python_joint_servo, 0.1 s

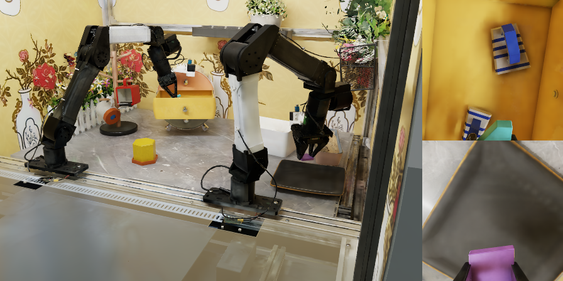R joints -40 82 54 -59 -14 -76, 211 -430 93, 19 15 -97, 61 -80 -1, 35. L joints -20 125 123 -73 14 41, 444 109 171, 16 -31 -94, -88 -47 0, 26. Camera -887 -568 528, 87 34 -34, 37 -93 0
right.servo_j([-0.695, 1.439, 0.944, -1.029, -0.248, -1.330])
right.gripper.move(0.035)
left.servo_j([-0.343, 2.188, 2.149, -1.267, 0.246, 0.716])
left.gripper.move(0.026)

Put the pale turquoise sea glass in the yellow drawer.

right.gripper.move(0.028)
left.servo_j([-0.365, 2.209, 2.069, -1.166, 0.253, 0.701])
left.gripper.move(0.021)
